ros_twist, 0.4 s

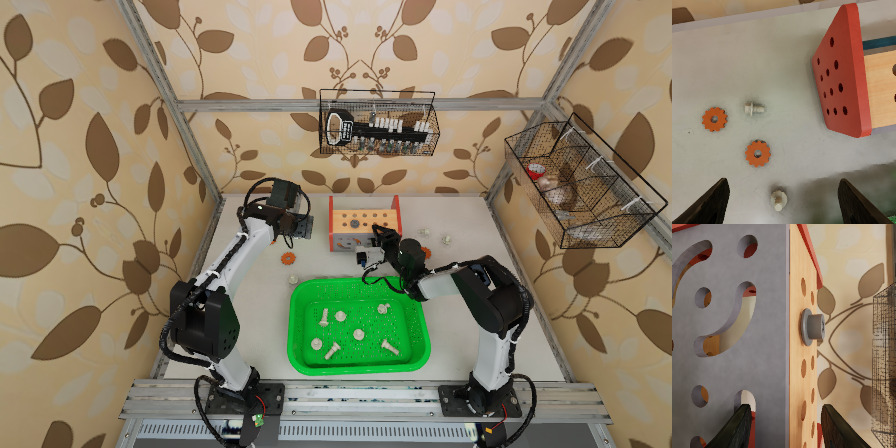R 458 -57 128, 87 47 -14, 16 0 99, 50. L 428 193 202, 57 -10 -82, -18 -98 0, 79. Camera -112 57 875, 63 2 -77, 1 -100 -1

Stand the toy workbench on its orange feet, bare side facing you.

right_twist: {linear: {x: 0.002, y: 0.001, z: -0.001}, angular: {x: 0.00, y: 0.00, z: 0.00}}
right_gripper: {position: 0.050}
left_twist: {linear: {x: 0.000, y: 0.000, z: 0.000}, angular: {x: 0.00, y: 0.00, z: 0.00}}
left_gripper: {position: 0.080}
